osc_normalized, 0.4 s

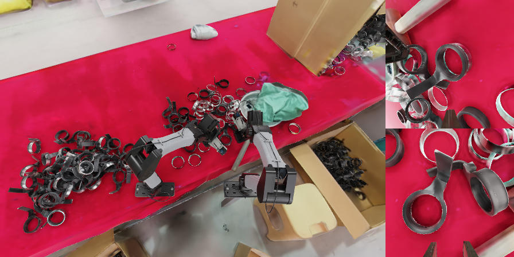R 269 -207 103, 41 19 -89, 41 -91 -1, 27. L 245 -92 117, 29 -53 -80, -46 65 -60, 0. Camera -173 36 978, 48 0 -88, -1 -100 0

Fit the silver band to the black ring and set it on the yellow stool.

[0.030, 0.048, -0.139, -0.001, -0.005, -0.002, 0.43, 0.019, -0.043, -0.121, -0.013, -0.071, -0.119, 1.00]
